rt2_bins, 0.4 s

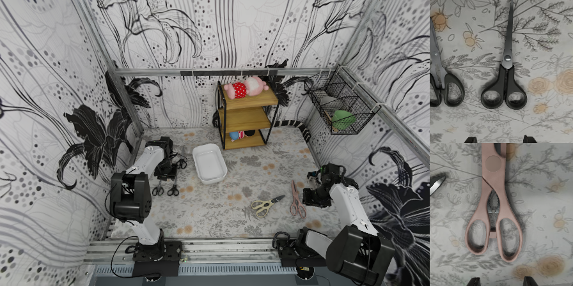R 168 -366 102, 11 1 -99, -15 -99 -3, 33. L 297 287 107, -2 1 -100, 1 -100 -1, 31. Camera -128 62 893, 64 -1 -77, -1 -100 -1

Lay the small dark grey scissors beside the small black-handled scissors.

1 128 128 128 128 128 128 158 128 128 128 128 128 128 165
